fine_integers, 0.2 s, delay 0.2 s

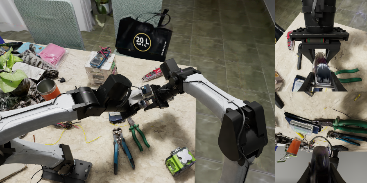R 286 34 158, -20 66 -72, -81 -52 -25, 32. L 249 53 219, 55 -50 -67, -81 -53 -27, 33. Camera -104 -17 778, 59 13 -80, 21 -98 0
28554,3400,15763,-22452,10890,6818,3219,24912,5347,21893,23332,-14386,11967,3317

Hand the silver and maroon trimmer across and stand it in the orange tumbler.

28623,3393,15805,-22445,10908,6824,0,24983,5253,21560,23385,-14449,11871,0
